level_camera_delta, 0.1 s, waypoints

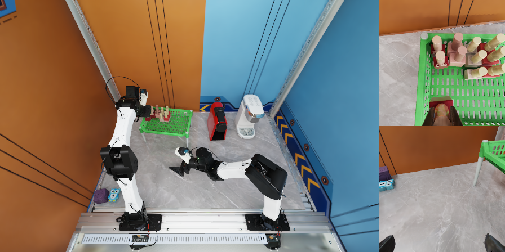R -83 756 390, -93 25 28, 29 2 96, 94. L -256 647 642, 7 79 61, 99 1 -13, 16. Camera 892, 0 77 64, 100 1 0

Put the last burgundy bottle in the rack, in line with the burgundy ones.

R517514501497506490501 L495511530495502499484
